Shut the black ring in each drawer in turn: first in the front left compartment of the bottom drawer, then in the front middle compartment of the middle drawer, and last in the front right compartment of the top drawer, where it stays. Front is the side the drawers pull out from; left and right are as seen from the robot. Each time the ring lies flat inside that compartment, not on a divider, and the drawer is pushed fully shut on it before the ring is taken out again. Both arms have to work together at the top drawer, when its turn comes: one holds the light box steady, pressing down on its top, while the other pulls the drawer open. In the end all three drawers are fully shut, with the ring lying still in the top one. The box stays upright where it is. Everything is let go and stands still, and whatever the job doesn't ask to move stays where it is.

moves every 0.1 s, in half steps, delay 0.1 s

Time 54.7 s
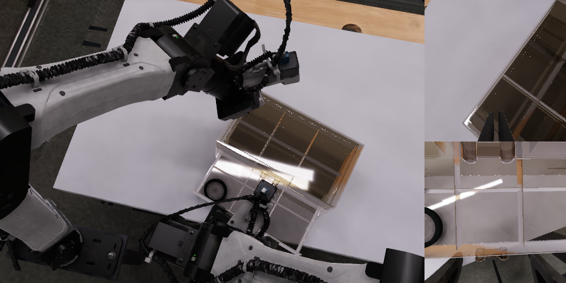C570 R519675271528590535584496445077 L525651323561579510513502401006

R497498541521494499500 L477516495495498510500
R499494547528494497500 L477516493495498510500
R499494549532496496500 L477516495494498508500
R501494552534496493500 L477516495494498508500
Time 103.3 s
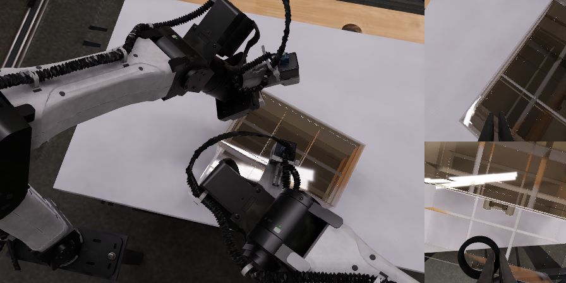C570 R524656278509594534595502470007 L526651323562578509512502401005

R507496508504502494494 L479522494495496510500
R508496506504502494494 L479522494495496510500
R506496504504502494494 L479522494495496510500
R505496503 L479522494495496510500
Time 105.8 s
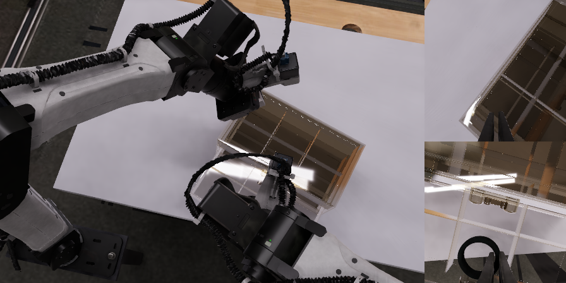C570 R525665276511592537595500470007 L526651323562578509512502401005

R496514512 L479522494495496510500
R496514514 L478522497495496510500
R497512511 L479522494495496510500
R498508507 L479522494495496510500
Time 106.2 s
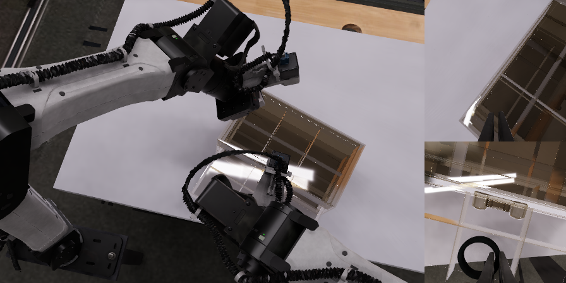C570 R524666278512592537595500468007 L526651323562578509512502401005

R499506503 L479522494495496510500
R502506499 L478522497495496510500
R502506499 L478522497495496510500
R502506499 L479522494495496510500
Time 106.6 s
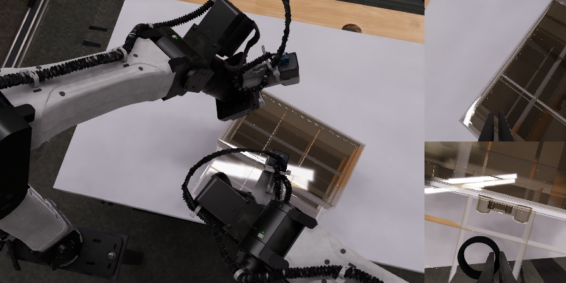C570 R524666278511592537595501469006 L526651323562578509512502401005

R502506499 L479522494495496510500
R502506499 L479522494495496510500
L478522497495496510500
L477522495495496510500
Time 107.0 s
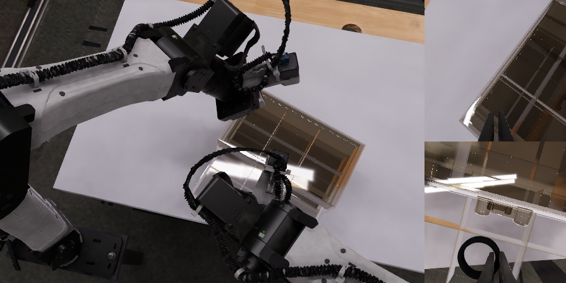C570 R524667279512592537595500470006 L526651323562578509512502401005

L479522494495496510500
L479522494495496510500
R499504496 L479522494495496510500
R499508498 L478524497495496510500
R499508498 L478522497495496510500
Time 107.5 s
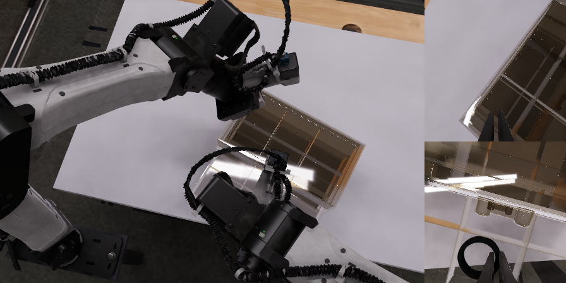C570 R524668278511592537595500470006 L526651323562578509512502401005

R499504498 L479522494495496510500
R498500501500500500514 L479522494495496510500
R498500501500500500506 L479522494495496510500
L478522497495496510500
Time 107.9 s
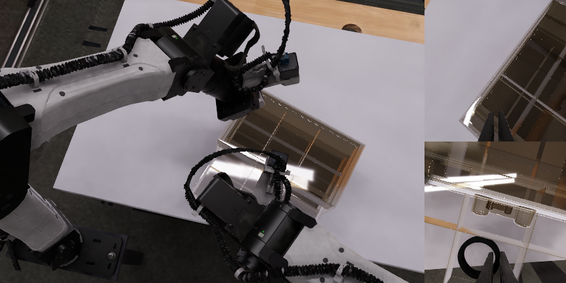C570 R524668278512592537595500470015 L526651323562578509512502401005

L477522495495496510500
L479522494495496510500
L479524494495496510500
L479522494495496510500
L478522497495496510500
L479522494495496510500
R499494498 L479522494495496510500
R500486500 L479522494495496510500
R500472500 L478522497495496510500
R498460501 L478522497495496510500
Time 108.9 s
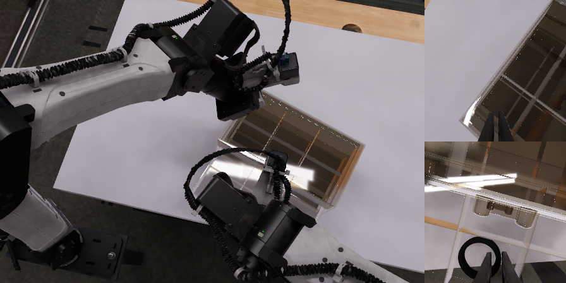C570 R524668278511592537595500470012 L526651323562578509512502401005

R498438501501502502500 L479522494495496510500
R498424501501506502500 L479522494495496510500
R486412477498516501500 L479522494495496510500
R476408453496526499500 L478524497495496510500
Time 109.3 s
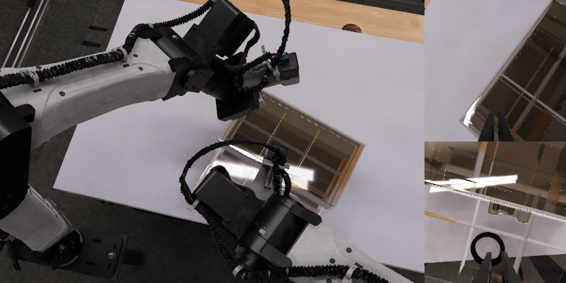C570 R522659279510592537595502469012 L526651323562578509512502401005

R464446423493536498540 L479522494495496510500
R466488410492546494540 L479522494495496510500
R489530430493548492540 L479522494495496510500
R503544457497548497527 L478522497495496510500
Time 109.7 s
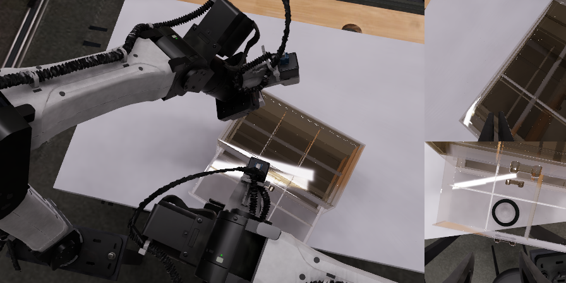C570 R512656267514594532592500461061 L526651323562578509512502401005

R511540484501538502517 L478522497495496510500
R512540492503524501500 L479522494495496510500
R507538496503514501500 L479522494495496510500
R499536498501508504500 L479522494495496510500
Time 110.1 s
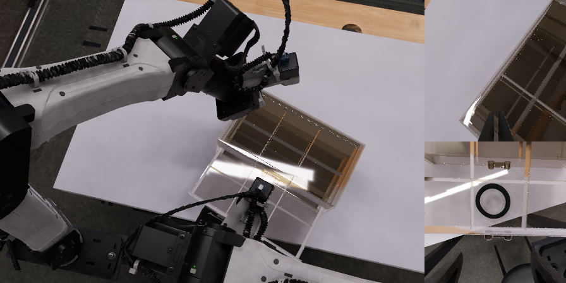C570 R514662266520593530585499447077 L526651323562578509512502401005

R503524503 L478522497495496510500
R505514509 L478522497495496510500
R509506514 L479522494495496510500
R514504516 L479522494495496510500
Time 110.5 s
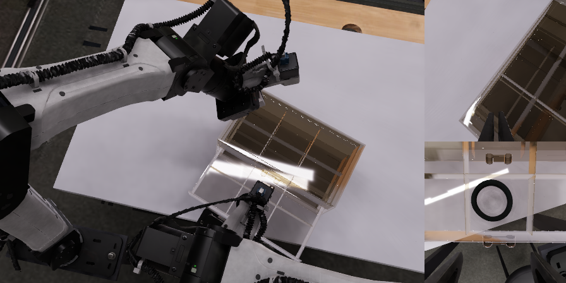C570 R513666266518594530584501446077 L526651323562578509512502401005

R512502511 L479522494495496510500
R510500505 L479522494495496510500
R507496502 L479522494495496510500
R507496502 L478522497495496510500
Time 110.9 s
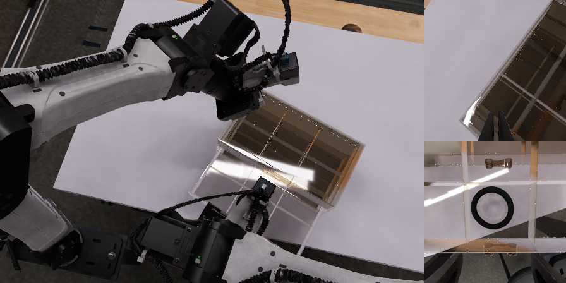C570 R514666268518594530584501446077 L526651323562578509512502401005

R509496501 L478522497495496510500
R509496501 L478522497495496510500
R506496500 L479522494495496510500
R506496500 L479522494495496510500
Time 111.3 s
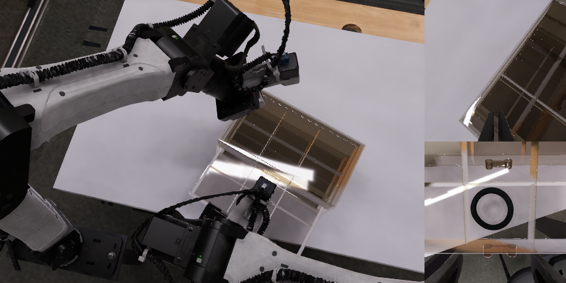C570 R514666268518594530584501446077 L526651323562578509512502401005

R506498500 L479522494495496510500
R506500500 L479522494495496510500
R506500500 L479522494495496510500
R504500501 L479522494495496510500
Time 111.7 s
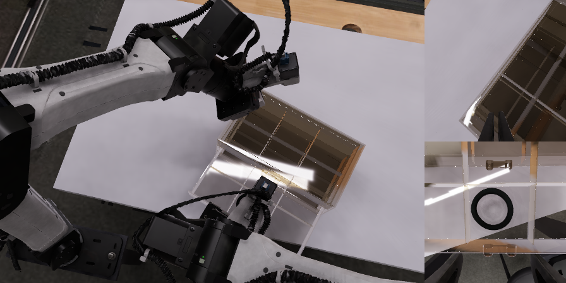C570 R515666268518594530584501446077 L526651323562578509512502401005

L478522497495496510500
L478522497495496510500
L477524495495496510500
L479522494495496510500
L479524494495496510500
L479524494493496511500
L479522494495496510500
L479522494495496510500
R504500501 L479522494495496510500
R505500503 L478522497495496510500
R506500506 L478522497495496510500
R508500510 L477522495495496510500
R509500514 L479522494495496510500
R510500518 L479522494493496511500
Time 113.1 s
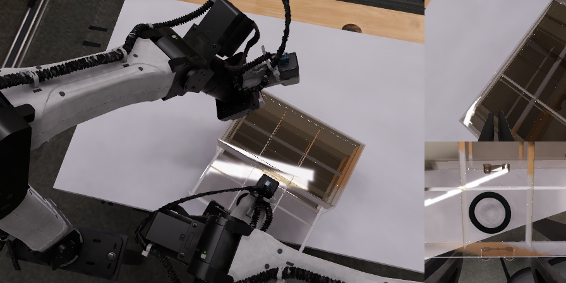C570 R516666269519594529584500445077 L526651323562578509512502401005

R509500520504498499500 L479522494495496510500
R507500521506498500500 L479522494495496510500
R506500523512496498500 L479522494495496510500
R504498526516498497500 L478522497495496510500
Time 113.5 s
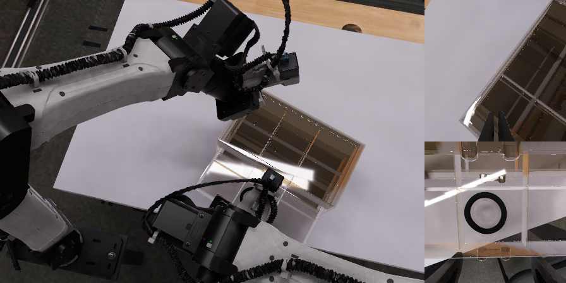C570 R519666271522593529584497445077 L526651323562578509512502401005

R501498529520498496500 L478522497495496510500
R500498532522498497500 L479522494495496510500
R501500534523498494500 L479522494495496510500
R501500534525500494500 L479522494495496510500
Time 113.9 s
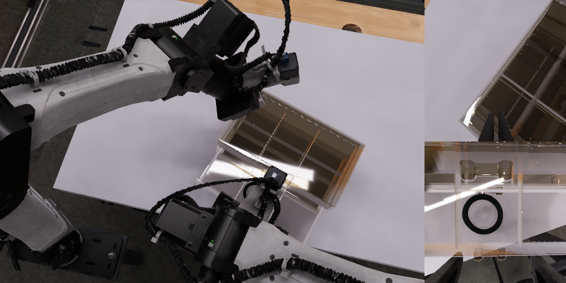C570 R521666274526590536584497446077 L526651323562578509512502401005

R499500534525500494500 L477522495495496510500
R497502535526500496500 L479522494495496510500
R497502535526500496500 L479522494493496511500
R497502535526502496500 L479522494495496510500
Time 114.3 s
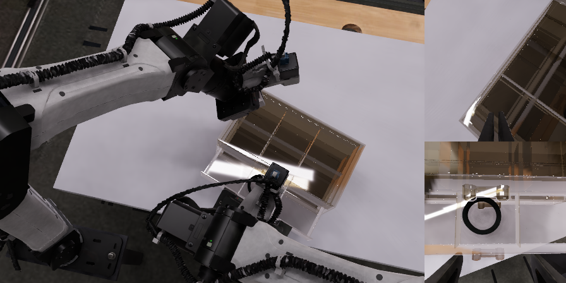C570 R524666277531584544585496447077 L526651323562578509512502401005

R497500535527502497500 L478522497495496510500
R497500535528502497500 L479522494495496510500
R497500535528502497500 L479522494495496510500
R497500535528502497500 L479522494493496511500
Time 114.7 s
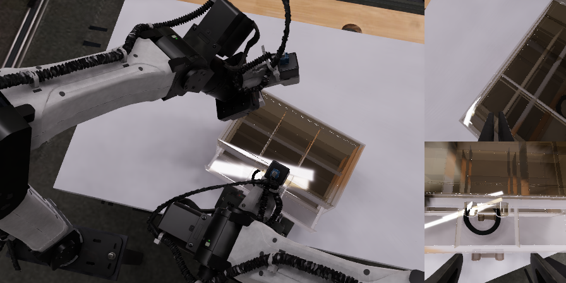C570 R526666281536578551585495447077 L526651323562578509512502401005

R496500533528502497500 L478522497493496511500
R496500533529502499500 L478522497495496510500
R496498533529500499500 L479522494495496510500
R497498535529500499500 L481524494493498511500
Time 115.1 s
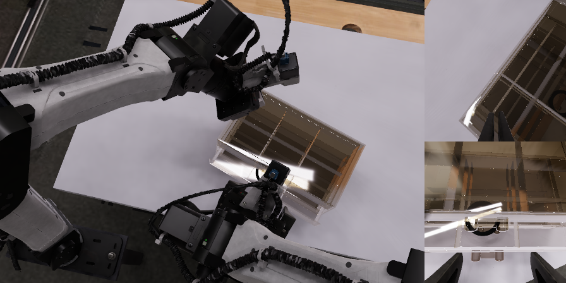C570 R528666284540571558585495447077 L526651323562578509512502401005

R497498535529500499500 L479522494493496511500
R497498535528500497500 L479522494495496510500
R494498532527500499500 L479522494495496510500
R492496528523502501500 L479522494495496510500
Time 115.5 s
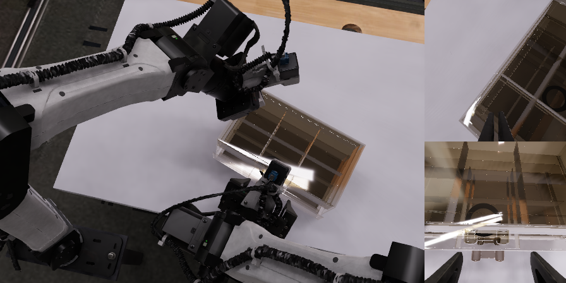C570 R529666287543563565585495448077 L526651323562578509512502401005

R491496524520502504500 L479522494495496510500
R491498522518502504500 L479522494495496510500
R491498518515502506500 L477524495493496511500
R490500514513502506500 L478522497495496510500
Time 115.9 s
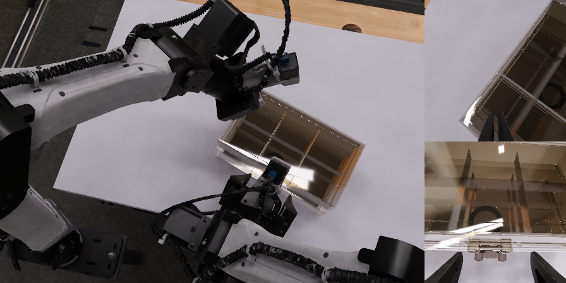C570 R530665288544559567585496448077 L526651323562578509512502401005

R492500515512502504500 L479522494495496510500
R493502517514500504500 L479522494495496510500
R496502518514500504500 L479522494493496511500
R496502520514500504500 L479522494495496510500
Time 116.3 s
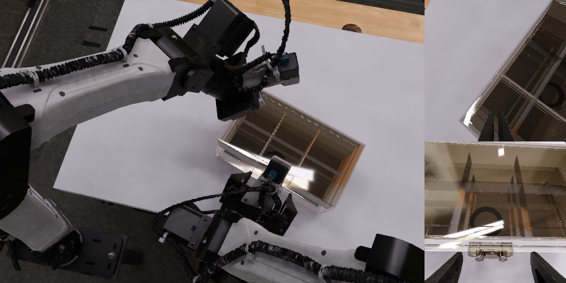C570 R530665289544558569585498447077 L526651323562578509512502401005

R493500517511500503500 L479522494495496510500
R490500514509500503500 L479522494493496511500
R489500512509500503500 L478522497493496511500
R489500512508500504500 L477522495495496510500
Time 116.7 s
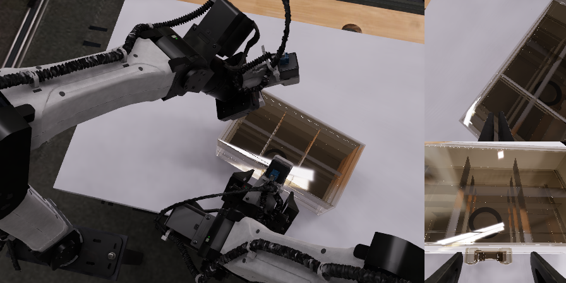C570 R531666290545557569585498447077 L526651323562578509512502401005

R489500512508500504500 L479522494495496510500
R489500510508500506500 L479522494493496511500
R489498510508500506500 L479522494493496511500
R492498509508500504500 L479522494493496511500
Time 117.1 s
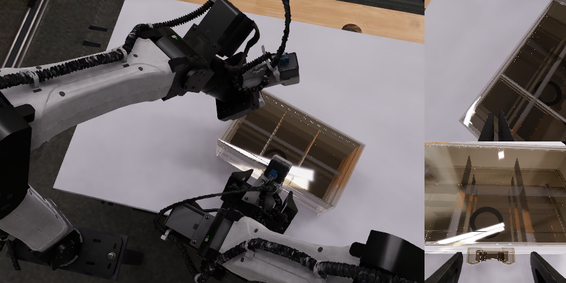C570 R530666290544556570585499447077 L526651323562578509512502401005

R494498506506500504500 L479522494493496511500
R496496506 L479522494493496511500
R497496505 L479522494493496511500
R499496503 L479522494493496511500
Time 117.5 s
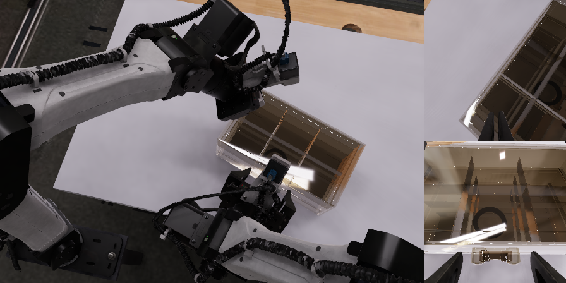C570 R529666291544556571585501447077 L526651323562578509512502401005

L479522494493496511500
L479522494493496511500
L479522494493496511500
R498496501502500499460 L479522494493496511500
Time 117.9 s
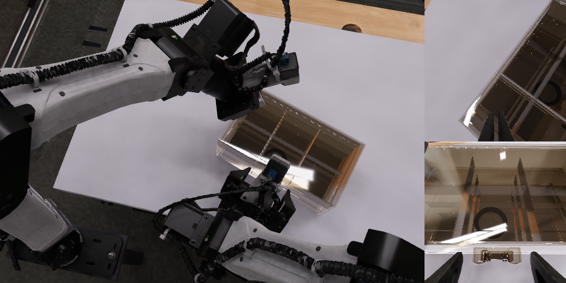C570 R529666291543556571585501447077 L526651323562578509512502401005

R498496501502500499460 L479522494493496511500
R501498497499500498475 L478522492493498511500
R499500496497500499494 L478522492493498511500
L478524492493496511500
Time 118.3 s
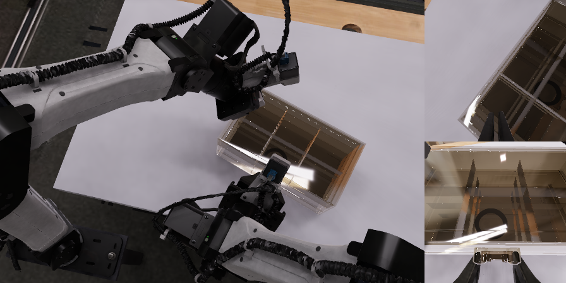C570 R529665291544554572585501447036 L526651323562578509512502401005

R495500497 L480522492493498511500
R494500496497500503500 L480522492493498511500
R493500492493500504500 L479522494493496511500
R491502486490502508500 L479522494493496511500
R487502481484502509500 L479522494493496511500
R483502474479502513500 L479522494493496511500
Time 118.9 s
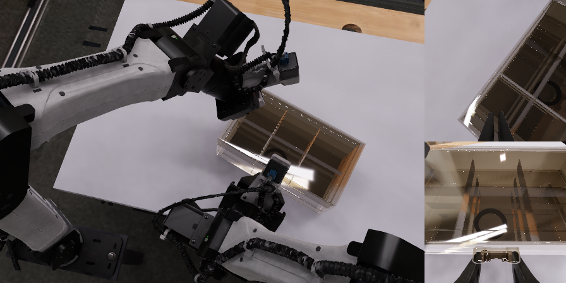C570 R529665291544555571585501447036 L526651323562578509512502401005

R482502470473502515500 L478522492493496511500
R480502466472500518500 L478522492493496511500
R480504465472500518500 L479522494493496511500
R480504465470500516500 L479522494493496511500
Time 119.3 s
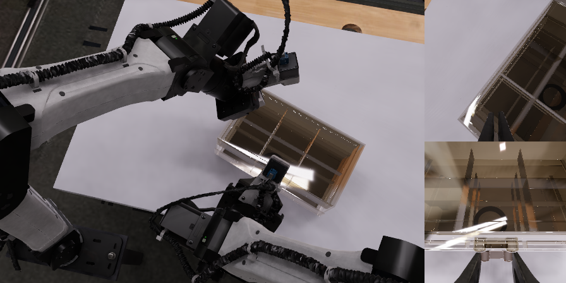C570 R527665288540564566584502447036 L526651323562578509512502401005

R480504465470500516500 L479522494493496511500
R479504463470500516500 L479522494493496511500
R478504461470500516500 L479522494493496511500
R476506460468498517500 L479522494493496511500
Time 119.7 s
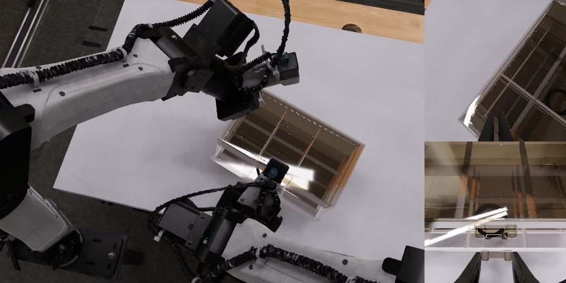C570 R525665285537571560584502446036 L526651323562578509512502401005

R476506460466498518500 L479522494493496511500
R475506458466498518500 L479522494493496511500
R475506456464498518500 L479522494493496511500
R475506456464498518500 L479522494493496511500
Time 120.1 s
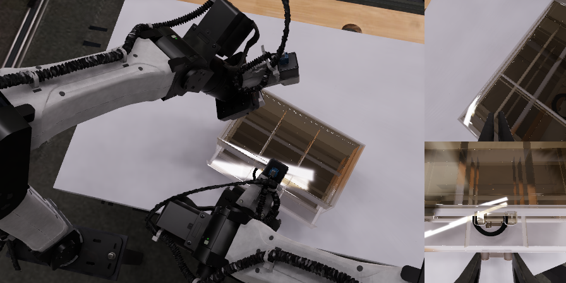C570 R523665282533578553584502445036 L526651323562578509512502401005

R474506454464498518500 L479522494493496511500
R473506452464498518500 L479522494493496511500
R473508452463496521500 L479522494493496511500
R473508452463496521500 L479522494493496511500
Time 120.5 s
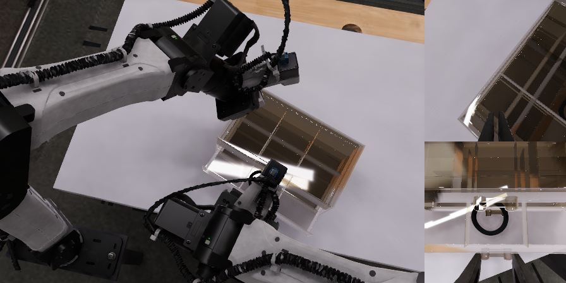C570 R521665280529584547584502445036 L526651323562578509512502401005

R473508450461496522500 L479522494493496511500
R473508450465496516500 L479522494493496511500
R473506450469496515500 L479522494493496511500
R472506448474496511500 L479522494493496511500
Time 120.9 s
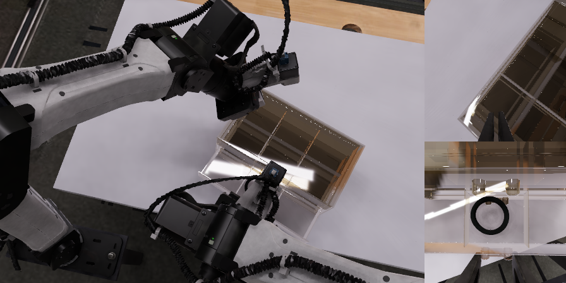C570 R519666276524589540584502445036 L526651323562578509512502401005

R472506448476498510500 L479522494493496511500
R472506448480498509500 L479522494493496511500
R473506450482498508500 L481522494493498511500
R476506453481500506500 L479522494493496511500
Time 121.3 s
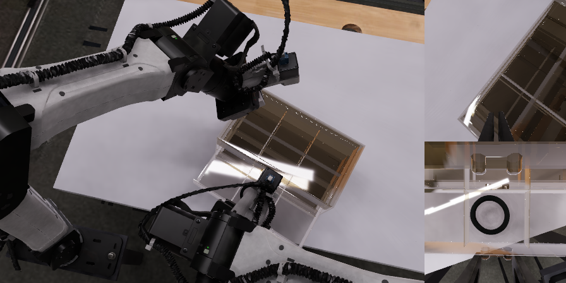C570 R517666272522590537584502446036 L526651323562578509512502401005

R478506459483500506500 L481522494495496510500
R480506465483500506500 L481522494495496510500
R483506468483500506500 L479522494495496510500
R484506472485500505500 L478522497495496510500
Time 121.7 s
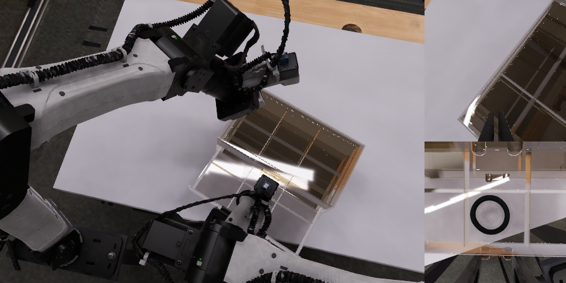C570 R516666270521591537584502446036 L526651323562578509512502401005

R485506473485500505500 L477522495493496511500
R487506475485500505500 L479524494493496511500
R487506475484500503500 L479524494493496511500
R487506475484500503540 L479522494495496510500
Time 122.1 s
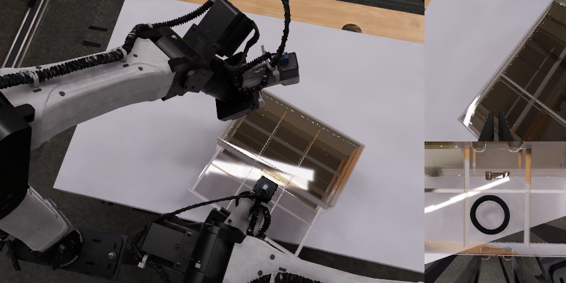C570 R515666269521591536584502446036 L526651323562578509512502401005

R489506479485500505540 L479522494495496510500
R495506485488500502524 L479522494493496511500
R501504491494500500500 L479524494493496511500
R503502497 L479522494495496510500
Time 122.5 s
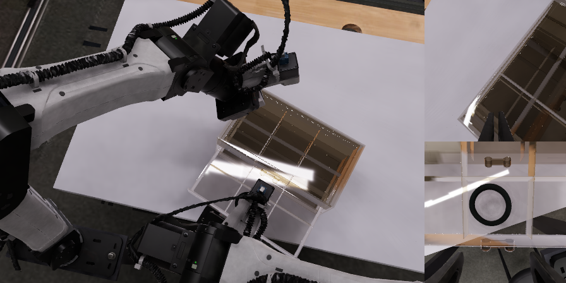C570 R513666267519594530584501445077 L526651323562578509512502401005

L479522494495496510500
L479524494493496511500
R503500501 L477522495495496510500
R503500501 L479522494495496510500
R503500501 L479524494493496511500
R499480496503498501500 L479522494493496511500
R492462490 L477522495495496510500
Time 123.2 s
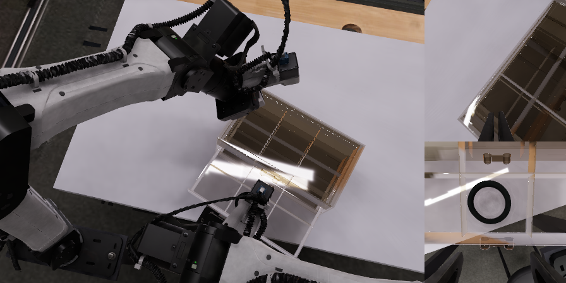C570 R514666266519594530584500445077 L526651323562578509512502401005

R489426485504490507500 L479522494495496510500
R489400480507482508500 L479522494493496511500
R530414521508474504460 L479522494495496510500
R570442563508468493460 L479522494495496510500
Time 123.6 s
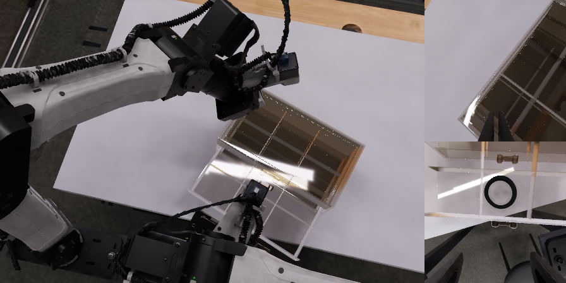C570 R509654264509594533588508453058 L526651323562578509512502401005

R592480585508466485460 L479524494493496511500
R584506580508458478480 L477522495493496511500
R556530553504460480490 L477524495493496511500
R525538542504468488500 L479522494495496510500
